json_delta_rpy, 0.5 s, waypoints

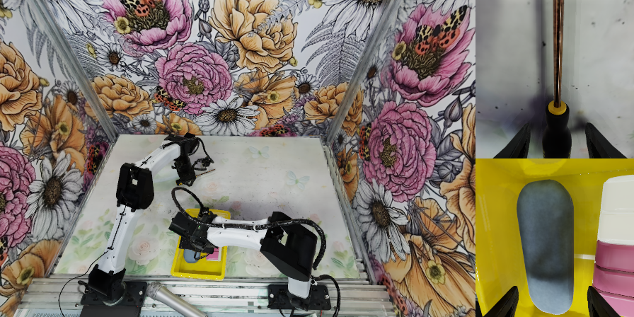R 157 54 58, 19 27 -94, -5 -96 -28, 69. L 464 138 13, -2 0 -100, -89 -45 1, 58. Camera -129 -93 895, 64 0 -77, 2 -100 1

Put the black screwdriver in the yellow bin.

{"right": {"position": {"x": 11.8, "y": -109.8, "z": 70.0}, "rotation": {"roll": -0.5, "pitch": -0.1, "yaw": -12.2}, "grip": 0.73}, "left": {"position": {"x": -0.1, "y": 0.0, "z": 0.0}, "rotation": {"roll": 0.0, "pitch": 0.3, "yaw": 0.5}}}
